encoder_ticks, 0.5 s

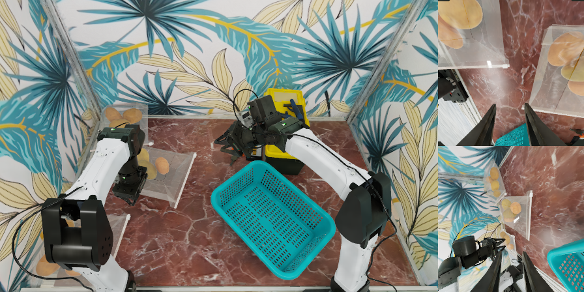R joints 30 111 104 -38 -31 63, 398 39 244, 24 75 -61, -20 -58 -79, 29. L joints -2 93 81 -82 -4 -83, 268 304 148, -10 7 -99, 98 -17 -11, 43. Camera -118 68 875, 63 -3 -78, -1 -100 3
2393,3308,3231,1610,1699,2762,29,2025,3109,2966,1111,2006,1107,43

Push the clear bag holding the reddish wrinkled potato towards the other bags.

2393,3308,3231,1610,1699,2762,30,2361,2897,2720,1182,2035,1407,44
